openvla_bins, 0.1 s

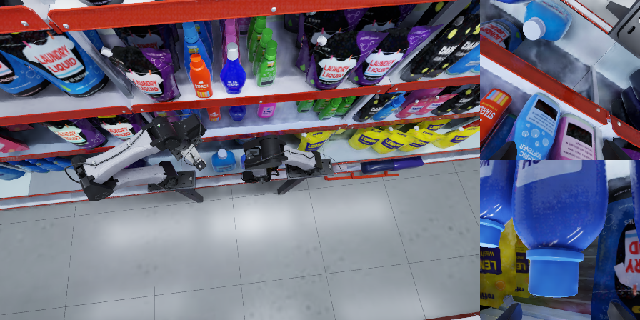R 149 -27 1144, 19 -55 81, -97 -21 9, 73. L -196 -57 852, 3 3 100, -79 61 1, 72. Camera 1288, 0 -29 -96

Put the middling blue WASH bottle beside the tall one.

126 132 117 129 128 128 203 128 128 128 128 128 128 201
